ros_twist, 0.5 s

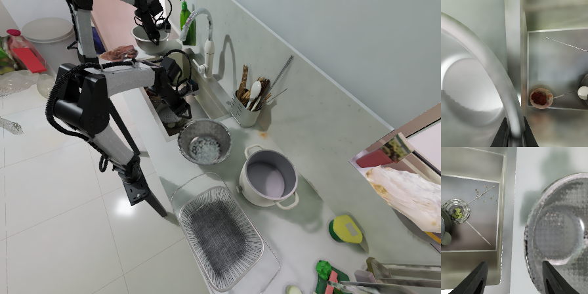R 303 -184 357, 46 -18 -87, 4 -97 22, 60. L 400 437 322, 24 16 -96, -3 -99 -17, 13. Camera 101 -679 953, 35 39 -85, 85 -52 11

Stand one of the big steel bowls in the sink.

right_twist: {linear: {x: 0.001, y: 0.000, z: 0.002}, angular: {x: 0.00, y: 0.00, z: 0.00}}
right_gripper: {position: 0.060}
left_twist: {linear: {x: 0.000, y: 0.000, z: -0.001}, angular: {x: 0.00, y: 0.01, z: 0.00}}
left_gripper: {position: 0.000}
